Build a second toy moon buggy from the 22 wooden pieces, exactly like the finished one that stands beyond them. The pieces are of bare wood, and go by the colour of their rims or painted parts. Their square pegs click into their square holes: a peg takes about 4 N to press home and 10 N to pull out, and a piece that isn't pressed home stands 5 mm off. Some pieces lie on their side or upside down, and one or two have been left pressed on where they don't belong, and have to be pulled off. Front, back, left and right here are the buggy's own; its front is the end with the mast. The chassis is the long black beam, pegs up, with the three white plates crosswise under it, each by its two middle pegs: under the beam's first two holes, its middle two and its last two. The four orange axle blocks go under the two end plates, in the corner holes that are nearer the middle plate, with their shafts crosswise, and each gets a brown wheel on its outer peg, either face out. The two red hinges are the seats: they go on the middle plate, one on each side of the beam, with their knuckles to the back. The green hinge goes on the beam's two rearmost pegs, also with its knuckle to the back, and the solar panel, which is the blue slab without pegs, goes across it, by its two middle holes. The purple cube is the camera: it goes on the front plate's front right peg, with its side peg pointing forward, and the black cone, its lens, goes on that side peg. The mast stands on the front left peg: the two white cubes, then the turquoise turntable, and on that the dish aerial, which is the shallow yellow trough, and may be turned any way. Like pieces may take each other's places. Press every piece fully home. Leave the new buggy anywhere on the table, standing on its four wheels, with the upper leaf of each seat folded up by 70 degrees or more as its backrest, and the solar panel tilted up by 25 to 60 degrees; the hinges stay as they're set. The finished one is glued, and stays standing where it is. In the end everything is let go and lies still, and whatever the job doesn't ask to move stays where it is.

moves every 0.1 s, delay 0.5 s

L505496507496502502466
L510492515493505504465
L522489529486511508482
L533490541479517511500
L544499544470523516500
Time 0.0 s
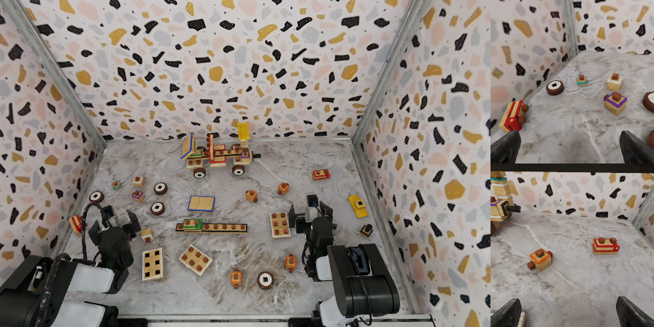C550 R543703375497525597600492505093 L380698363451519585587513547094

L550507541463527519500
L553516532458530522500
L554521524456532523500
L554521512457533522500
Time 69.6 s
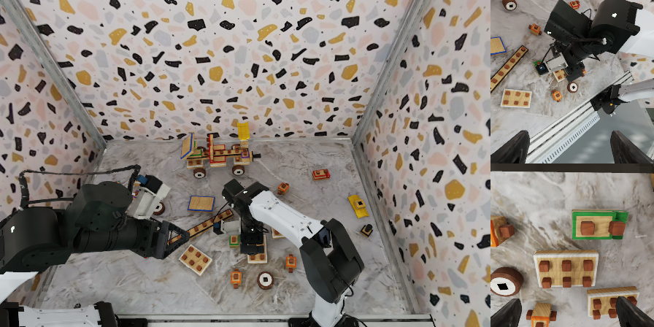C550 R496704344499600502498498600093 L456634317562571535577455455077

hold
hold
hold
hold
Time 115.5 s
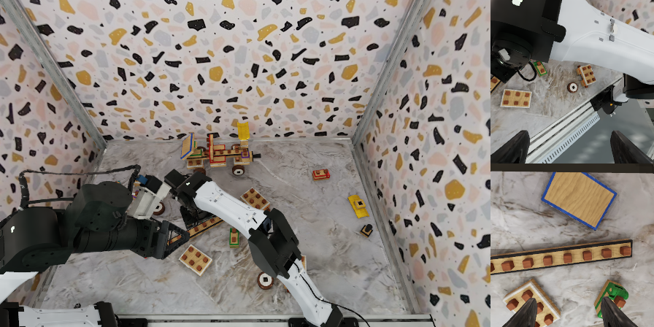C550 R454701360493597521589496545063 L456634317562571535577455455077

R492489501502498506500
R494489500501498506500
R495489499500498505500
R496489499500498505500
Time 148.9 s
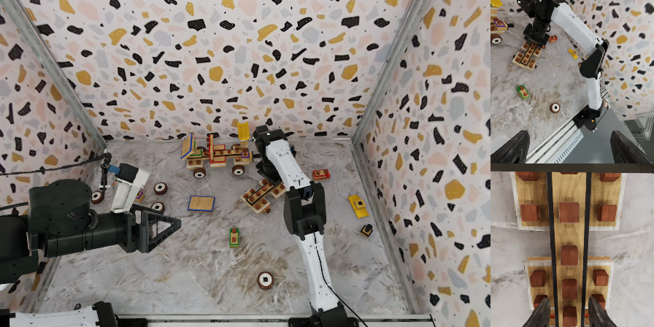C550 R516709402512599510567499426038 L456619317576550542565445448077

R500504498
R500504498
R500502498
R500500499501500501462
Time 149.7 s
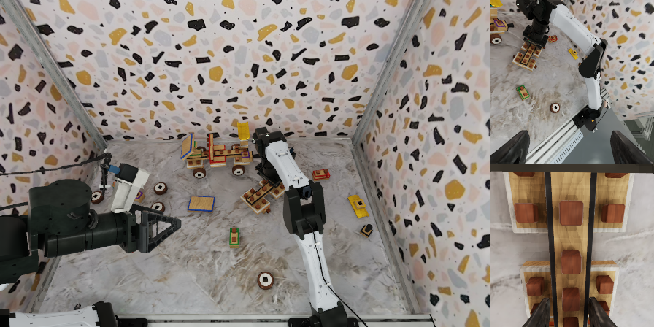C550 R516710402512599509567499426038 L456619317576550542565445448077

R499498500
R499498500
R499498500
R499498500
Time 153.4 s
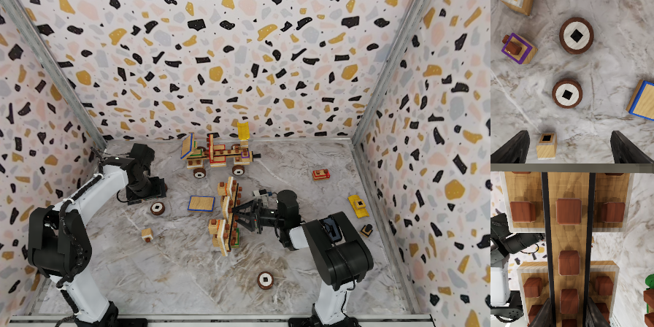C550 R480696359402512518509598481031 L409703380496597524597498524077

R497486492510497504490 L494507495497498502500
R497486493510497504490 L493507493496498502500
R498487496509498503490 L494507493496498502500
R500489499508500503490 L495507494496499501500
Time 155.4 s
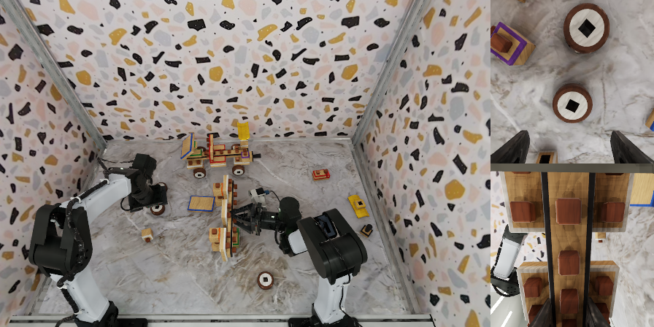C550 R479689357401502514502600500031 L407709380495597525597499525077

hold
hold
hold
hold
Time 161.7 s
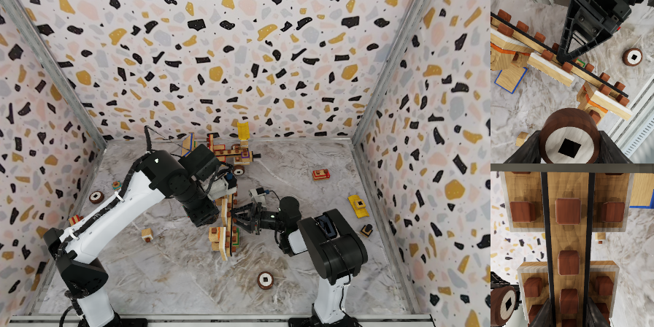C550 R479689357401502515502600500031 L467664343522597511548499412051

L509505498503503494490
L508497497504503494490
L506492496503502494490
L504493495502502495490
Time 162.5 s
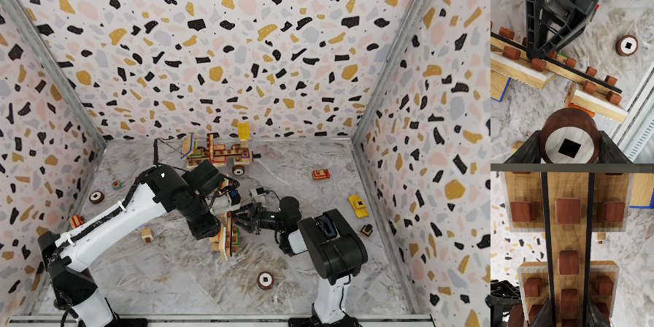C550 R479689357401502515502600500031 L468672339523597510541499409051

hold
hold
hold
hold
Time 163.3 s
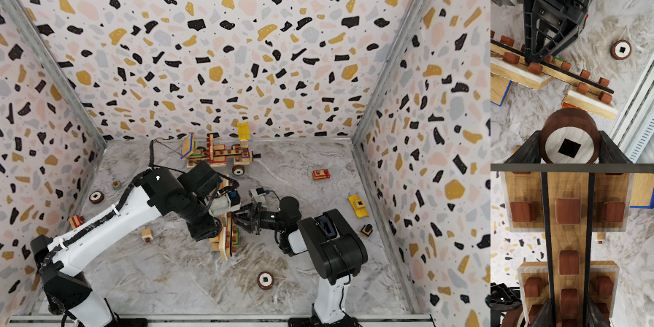C550 R479689357401502515502600499031 L469670337527596511539499408051

L499502501
L499502501
L499502501
L499502501
L499502501
L499502501
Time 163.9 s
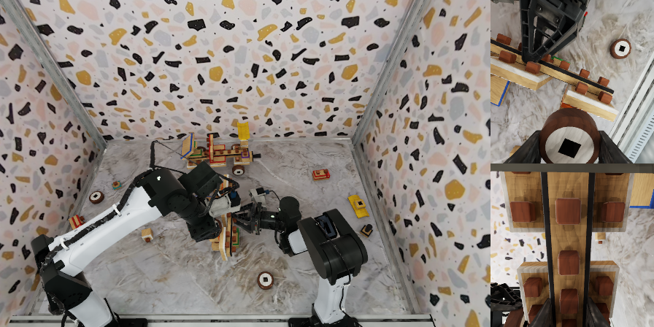C550 R479689357401502515502600500031 L469671337527596510539499408051

L499502501
L499502501
L499502501
L499502501
L499502501
L500502500
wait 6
L501508502499500502490
L503516503497500504490
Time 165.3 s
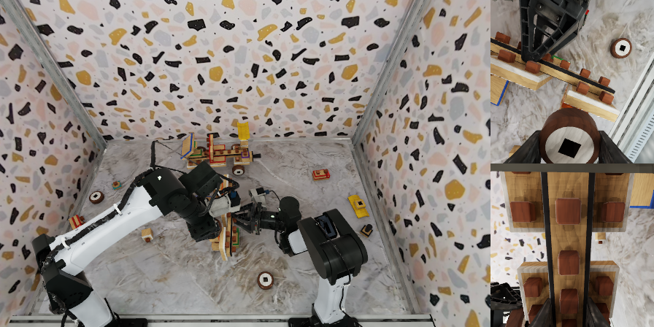C550 R479689357401502515502600500031 L469671337526596509539498408051

L502515503497500503490
L501510502498500503490
L501503502
L501503502
R500497500 L499506501
R500494500501500502490 L497509499499500502490
R500491500 L494513497498500504490
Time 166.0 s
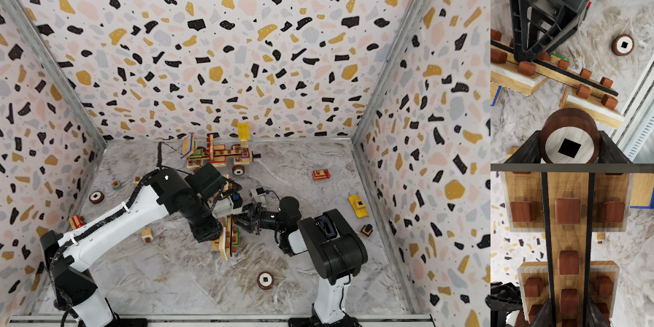C550 R479689357401502515502600500031 L469674337523597506539497408051

R500487501502500503490 L490516495497500505490
R500485501503500504490 L489516494497500505490
R500483501503500504490 L487518492497500506490
R500483501503500504490 L487517492496500507490
R500483501503500504490 L487517493496500508490
R500488501503500503490 L492512495497500505490
R500493500502500502490 L495506498499500503490
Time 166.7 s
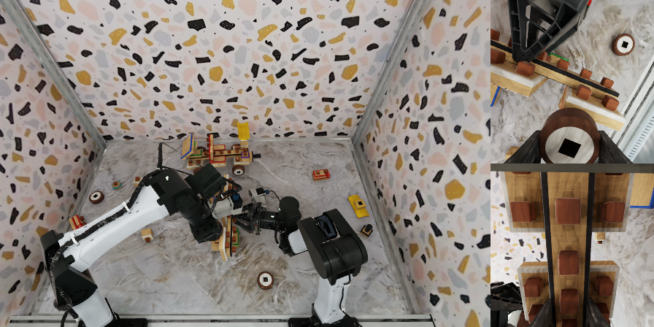C550 R479689357401502515502600500031 L469675337524597507539496408051

R500497500501500501490 L497501499500500501490
R500500500500500500490 L499496501501500500490
L499496501
L499497501
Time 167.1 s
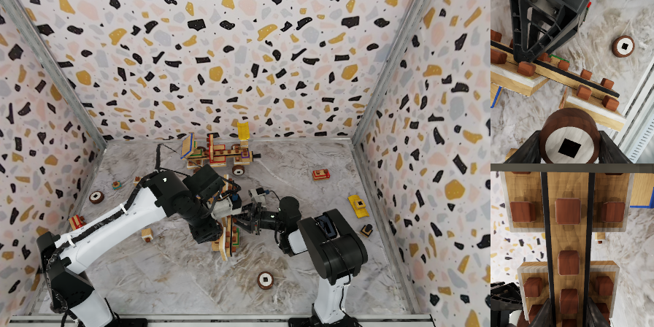C550 R479689357401502515502600499031 L469675337525596508539497408051

L499498501
L499498501
L499498501
L499498501
L499498501
L499498500
L499498500
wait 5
L499499501500500500516
L500499500500500500516
L500499500500500500514
hold
hold
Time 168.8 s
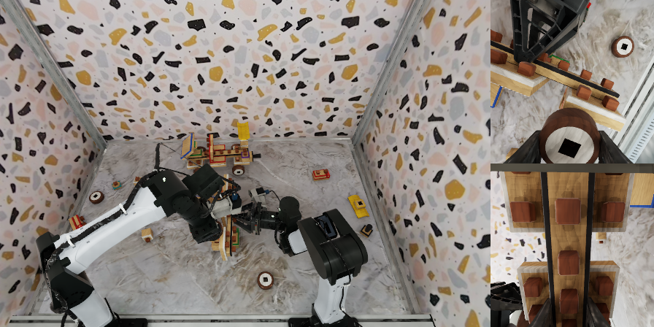C550 R479689357401502515502600499031 L469674337525596508539497408051

hold
L499490500
L497479499
R509497499 L493462505502499498500
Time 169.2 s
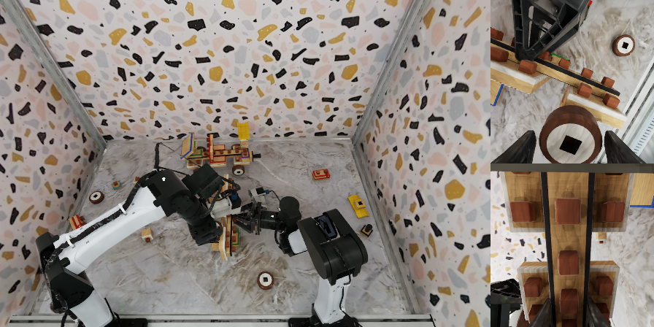C550 R479689357401502515502600499031 L468674337524597508539498408065

R517493498 L488454510502497497500
R508492479500494500490 L477471534501492499500
R496496462499490500490 L468493555499487501500
R485509445496485499490 L460515568497484503500
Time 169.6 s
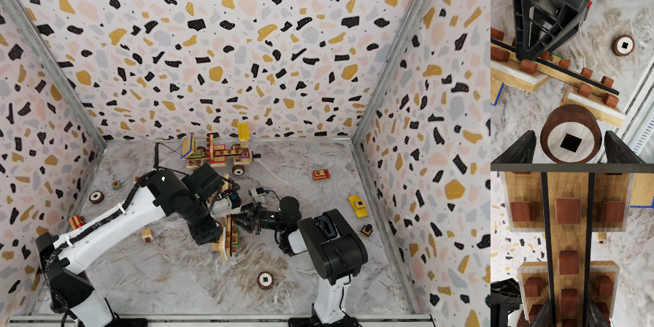C550 R479689357401502515502600500031 L469671338525596509539498408065

R481516437495482499490 L458524571496484503500
R486516445496484499490 L455522566498486501514
R492513454497488500490 L453517564500487500514
R496509467498492500490 L449517560501488499508
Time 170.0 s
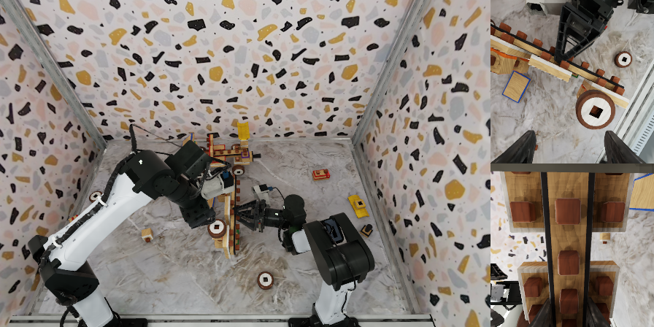C550 R481684354401500513500600504031 L463657349530594518547502412065

R498508474498494500490 L447518559502488498500
R500506484498497499490 L445523553501488498500
R501506490497499499490 L444525550501489498500
R502506494496500499490 L448526544501491498500
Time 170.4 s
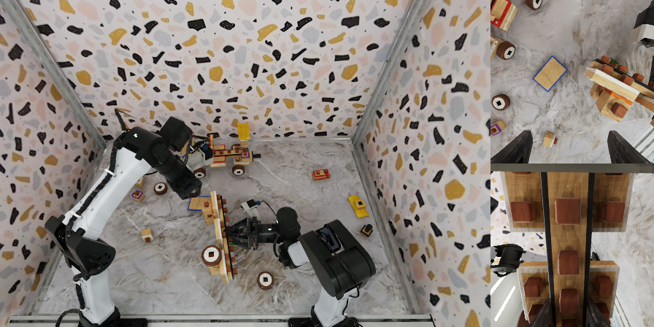C550 R475687336400501494500600502031 L446665373521596519565501424078

R502508495496500499490 L452526539502492498500
R502508495495500498490 L460527531502494498500
R502509495495500498490 L466527527502495498500
R502509496495500498490 L475529521501496498500
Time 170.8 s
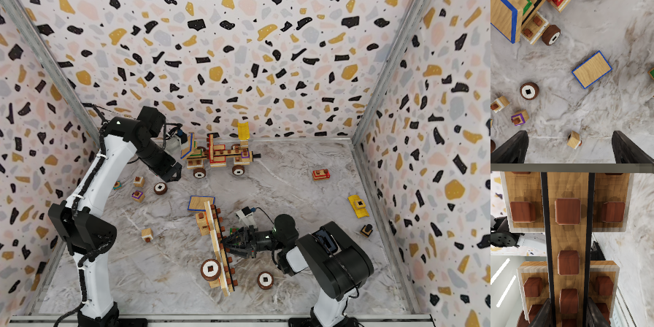C550 R474687331401500489499600504031 L425672390516596522577502437079

R501507498496500498490 L481535516499497498500
R500505500 L490546510498499498500
R500504500 L495554507498500498500
R500504500 L500557504499501497500
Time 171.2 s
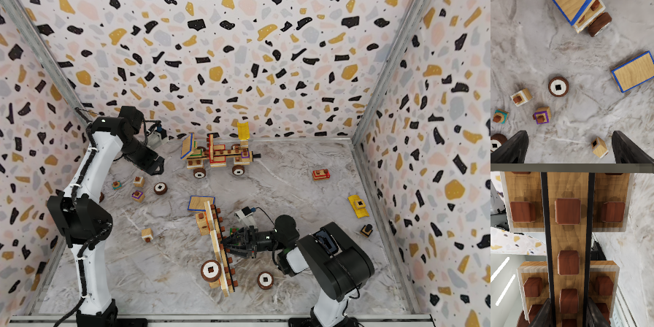C550 R474687330401500489499600504031 L408680401513596525584503446079

R500504500 L503550505501501497500
R500503501 L504535507504501497500
R500503500 L504524509505500498500
R500502500 L504512508505500498500
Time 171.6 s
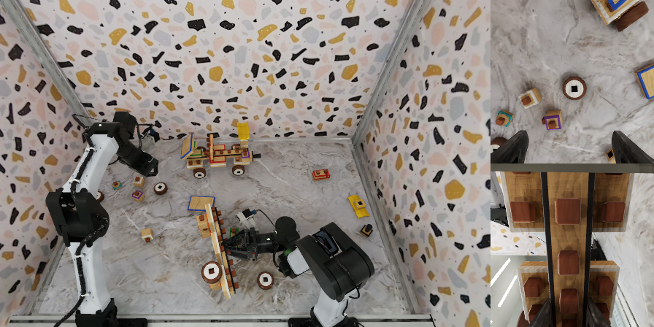C550 R474688330401500489500600502031 L402693403512597521586501449079

L504505506504500498500
L504502503502500498500
L504502500
L504502499
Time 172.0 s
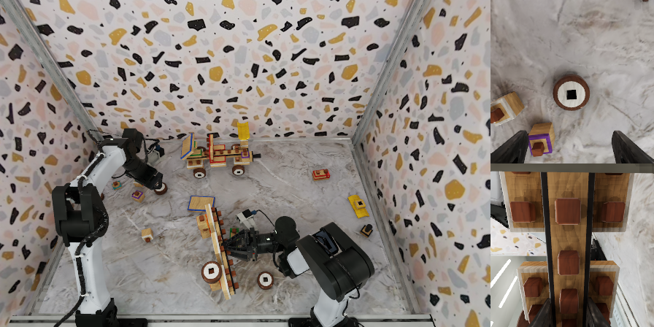C550 R474689330401501489501600501031 L402707402512598519586499448079

L504503498
L503501498
L503500499
L502498500
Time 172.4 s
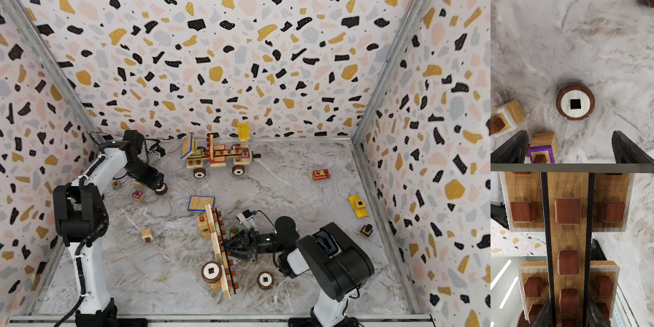C550 R474689330401501489501600500031 L402708404512597522586501448079

L501498500
L501498500
L501498500
L500498500
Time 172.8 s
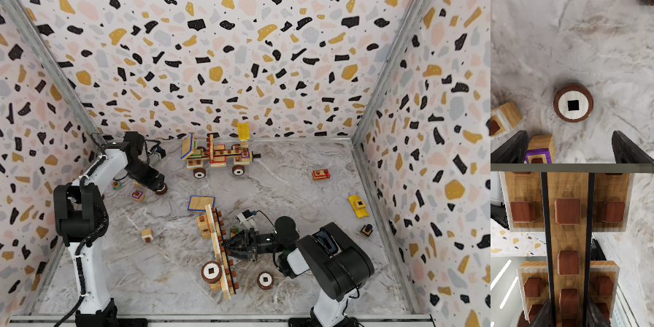C550 R474689330401501488501600500031 L403709403513597521585500448079

L500498500
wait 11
L502506501
L503513503
L505523505
L506531507
L506534507
L505537507
L503537505
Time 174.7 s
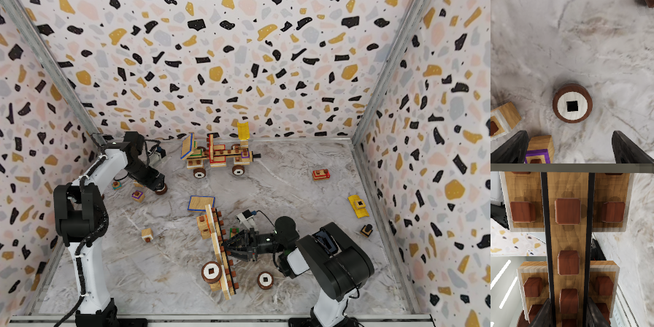C550 R474689330401501488501600501031 L403710404514597521586499448079

L502535503
L501529502
L501524501
L501522500497501500488
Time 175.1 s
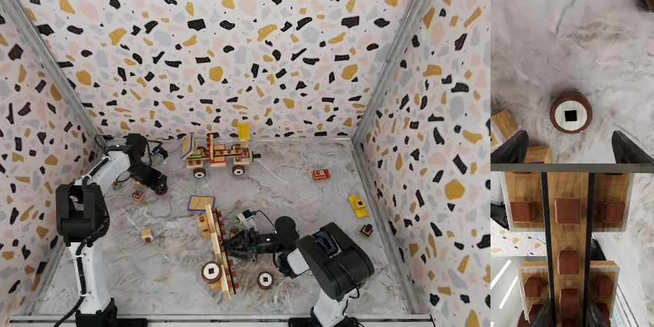C550 R474689330401501488501600501031 L405713405514596524586500448079

L501522499497501500488
L501522498497501500493
L501520497497501500500
L501512498
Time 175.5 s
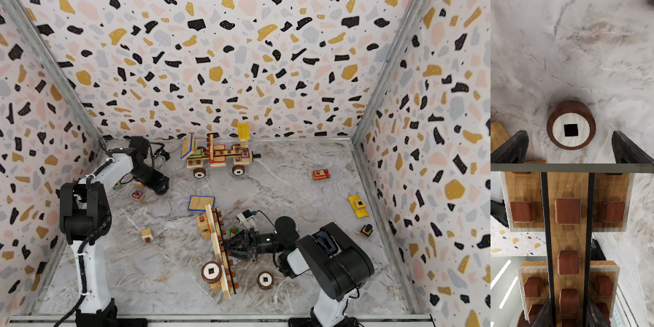C550 R474689330401501488501600501031 L405716406514596524586500449079

L501504500
L500499501501500500492
L500498501501500500492
L500498500
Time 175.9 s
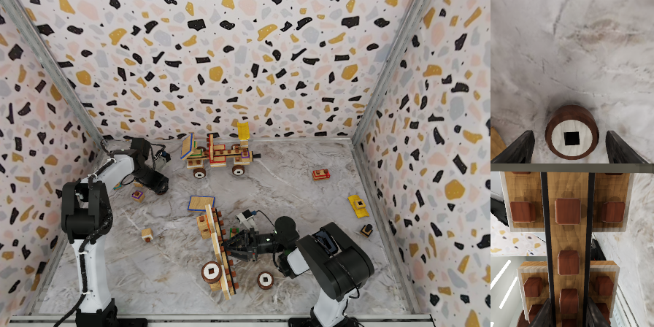C550 R474689330401501488501600501031 L405721406514596522586499449068

L500498499
L500498499
L500498499
L500498500500500500460
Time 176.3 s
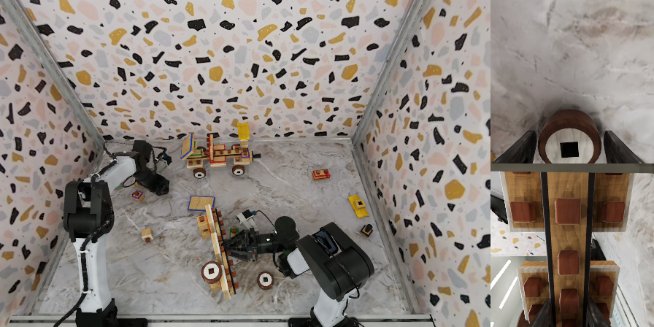C550 R474689330401501488501600501031 L405722406514597522586499448060

L500497500500500500460
L500497500500500500460
L500497500500500500460
L500497500500500500460
L500498500
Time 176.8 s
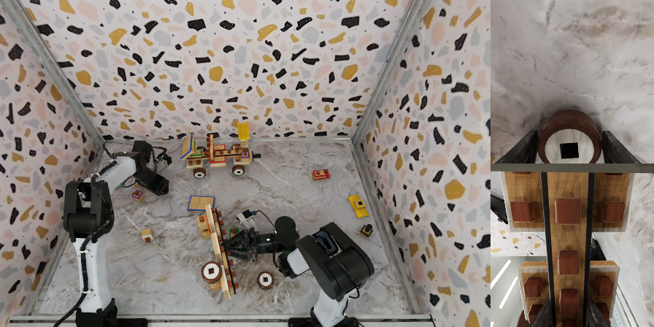C550 R474689330401501488501600501031 L405722406514597522586499448051

L500497500
L500497501
L500497501
L500497501
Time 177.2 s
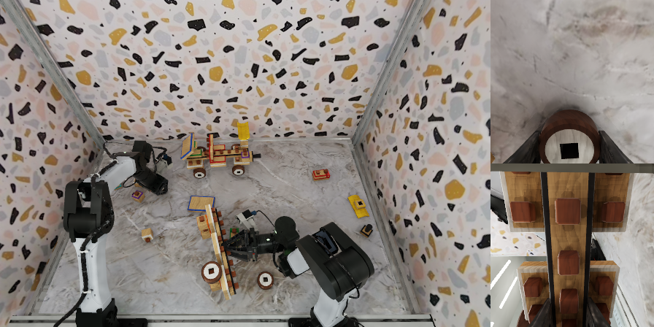C550 R474689330401501488501600501031 L405722406514597521586499448051

L500497501
L500497501
L500498502
L500498502
L500498503
L500498503
L500498502
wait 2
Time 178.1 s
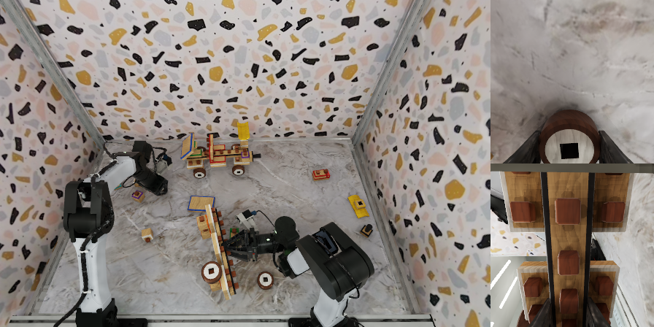C550 R474689330401501488501600501031 L405722405514597521586499448051

hold
L500489501
L500478501
L500455502
L500437502501500500490
L501419500503500500490
L501411494504500500490
L517417479502503500490
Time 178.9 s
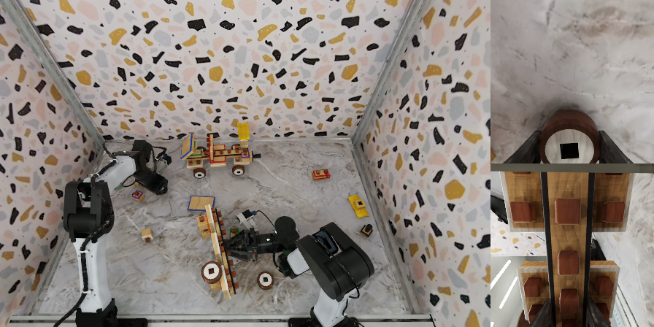C550 R474689330401501488501600501031 L405721406514597521586499448051

L535426466500505500490
L554445451497507500490
L563457445495508500490
L562467440494507500490
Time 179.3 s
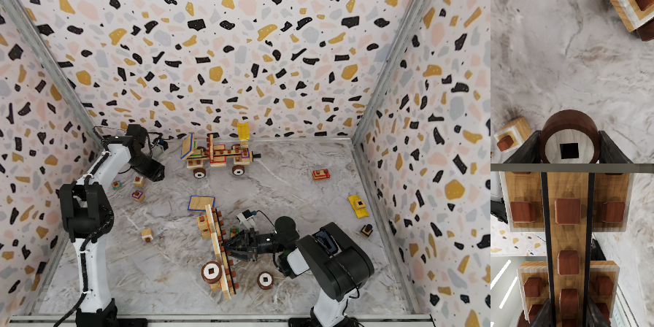C550 R474689330401501488501600501031 L406698411514595529586503448051

L557474439494506501490
L551480436494505502490
L547484432494505503490
L540487431494505503490
